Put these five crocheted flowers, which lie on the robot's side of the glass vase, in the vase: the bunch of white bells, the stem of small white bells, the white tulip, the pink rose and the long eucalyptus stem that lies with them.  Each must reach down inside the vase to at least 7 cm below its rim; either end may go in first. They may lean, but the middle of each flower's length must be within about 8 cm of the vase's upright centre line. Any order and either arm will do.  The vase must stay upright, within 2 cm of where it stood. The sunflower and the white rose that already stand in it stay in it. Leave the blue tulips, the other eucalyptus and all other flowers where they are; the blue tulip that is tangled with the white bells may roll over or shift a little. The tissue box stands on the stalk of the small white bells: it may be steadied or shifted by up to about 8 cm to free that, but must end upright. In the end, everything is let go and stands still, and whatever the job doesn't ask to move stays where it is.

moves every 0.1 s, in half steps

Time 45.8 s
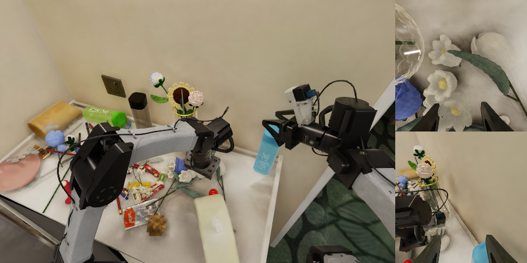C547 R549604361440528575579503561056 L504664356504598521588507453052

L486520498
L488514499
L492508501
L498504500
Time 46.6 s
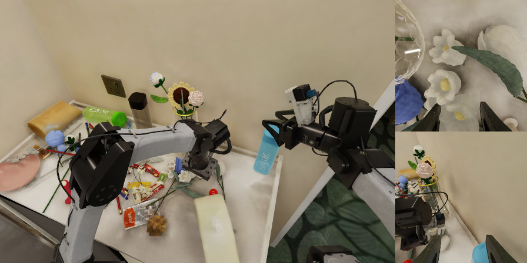C547 R549604361440528575579503561056 L502666356503598520587507452048

L500500500500498500488
L500500500500498500488
L500500500500498500488
L500498500500500500488
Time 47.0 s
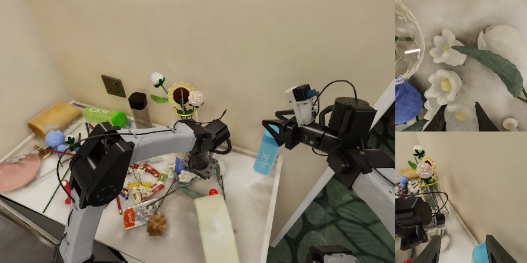C547 R549604361440528575579503561056 L502666356503598520587508452033

L500500500500500500488
L500500500500500500488
L500500500500500500488
L500500500500500500494
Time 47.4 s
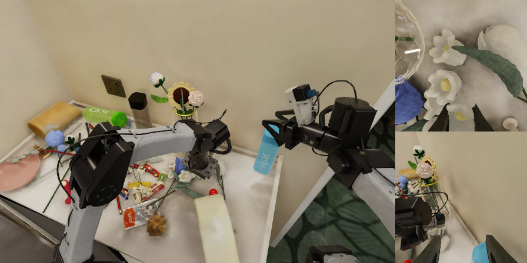C547 R549604361440528575579503561056 L502666356503598520587508452026

L500500500500500500494
L500500500500500500494
L500500500500500500504
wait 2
L493468495502500498500
L483438490504500497500
L472396482512498487500
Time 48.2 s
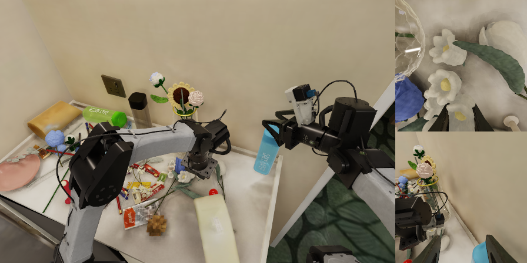C547 R549604361440528575579503561056 L501665355502598519587508452026

L466356482519498478500
L469332490528496467500
L472336497533496464500
L474356499533496464500
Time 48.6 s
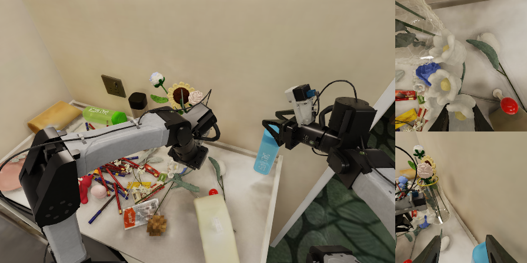C547 R549604361440528575579503561056 L496646353513595530589502454026

L479370504533496462500
L479374504533496462500
L479374504533496460500
L479372504533496460500
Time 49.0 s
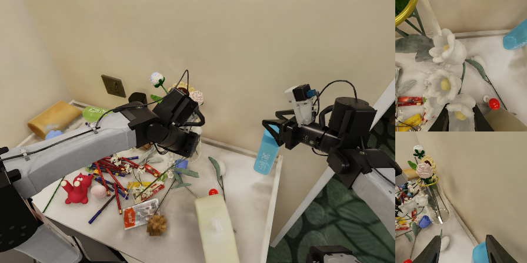C547 R549604361441528575579503561056 L494628355530583546589492456026

L480372502533498460500
L480372500533498460500
L478374497533498462500
L478374497533496462500
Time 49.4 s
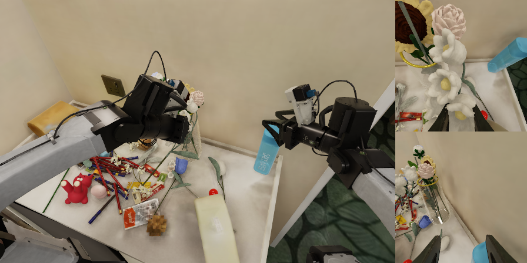C547 R549604361441528575579503561056 L491607357546563562587480456026

L476374497533496460500
L476376497533496460500
L474376495533498460500
L475378493533498462500
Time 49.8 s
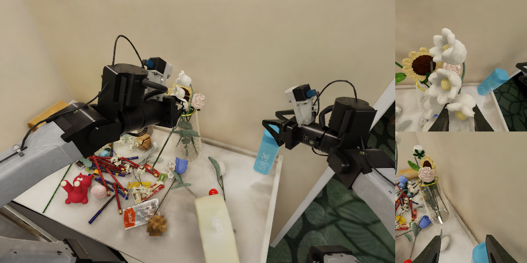C547 R549604361441528575579503561056 L489589360555539574583470453026

L475378491531498461500
L475378491531498461500
L475378491531498460500
L473382491531498461500
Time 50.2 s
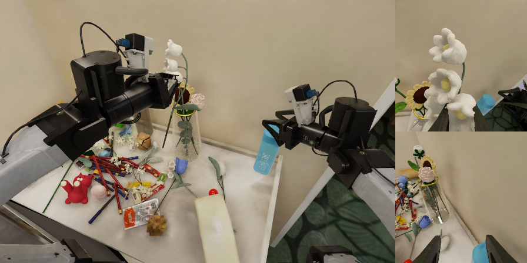C547 R549604361441528575579503561056 L486571362558512580578462449026

L473386491531500461500
L479404505528500465500
L483422520526500469500
L494460532515502480500
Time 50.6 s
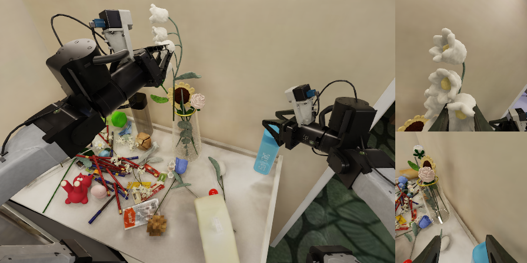C547 R549604361441528575579503561056 L483555364557488581571458444026

L503498539505502491500
L508508533
L505500521502504496500
L503492512505504495500
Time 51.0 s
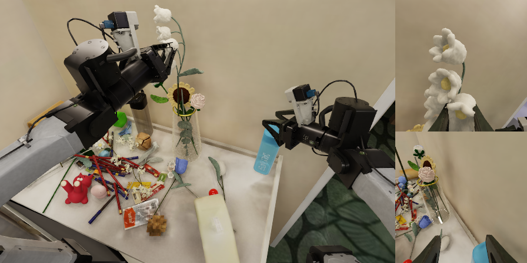C547 R549604361441528575579503561056 L485558373556486582570455444026

L501486506507504495500
L499488506504504497500
L501490506
L501488506504502497500
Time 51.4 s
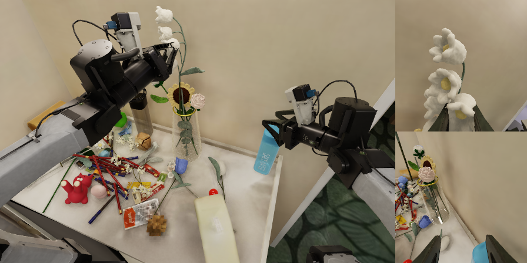C547 R549604361441528575579503561056 L485560376556485581569455444026

L501482504507502495500
L496478498507502495500
L495478495506502497500
L495478491506502497500
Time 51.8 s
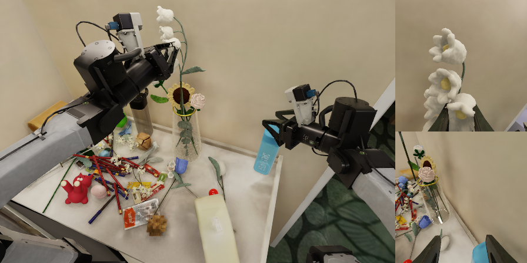C547 R549604361441528575579503561056 L485560377556484581569455444026

L497478492506502497500
L497480490
L497482492
L497484492
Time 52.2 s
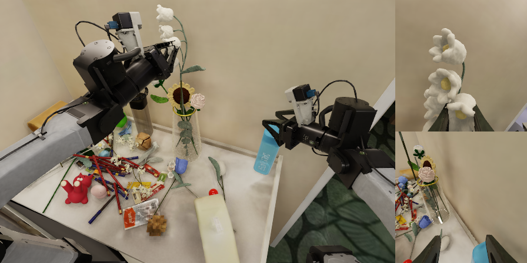C547 R549604361441528575579503561056 L485559377556483581568455443026

L497484492
L497486494
L497486494
L497486494
L497488494
L497488494
L497488496
L497488496
L497490496
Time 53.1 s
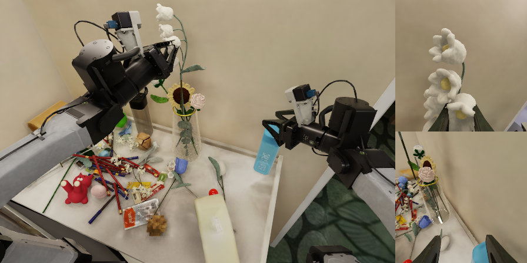C547 R549604361441528575579503561056 L485558376557482580568455442026

L499492496
L498494498
L500496500
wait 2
L497504508502502498500
